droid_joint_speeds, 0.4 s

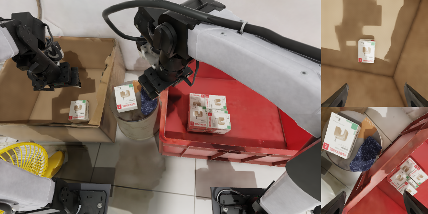R joints 40 110 98 -66 0 1, 313 8 307, 16 14 -98, 64 -77 -1, 84. L joints 11 102 73 -52 0 0, 347 331 237, 15 3 -99, 20 -98 0, 83. Camera 46 6 730, 43 1 -90, 3 -100 0

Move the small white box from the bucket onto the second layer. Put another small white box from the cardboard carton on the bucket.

[0.23, 0.41, 0.53, -0.13, 0.13, 0.56, 0.08, 0.18, 0.20, -0.20, 0.41, 0.04, 0.22, 0.09]
